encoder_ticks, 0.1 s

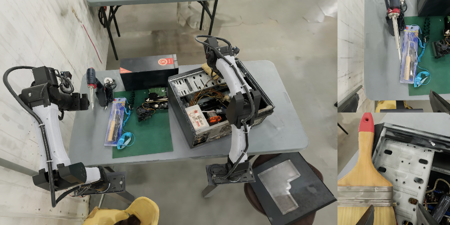R joints 10 119 120 -71 34 61, 478 -322 213, 38 -49 -78, -83 -55 -6, 51. L joints 13 77 98 -85 7 12, 268 355 307, 46 -1 -89, -1 -100 0, 92. Camera -187 -2 979, 50 -3 -87, -7 -100 -1
2162,3407,3416,1245,2438,2747,51,2195,2920,3165,1077,2124,2188,92

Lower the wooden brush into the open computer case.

2148,3451,3477,1282,2477,2655,52,2195,2920,3165,1077,2124,2188,92
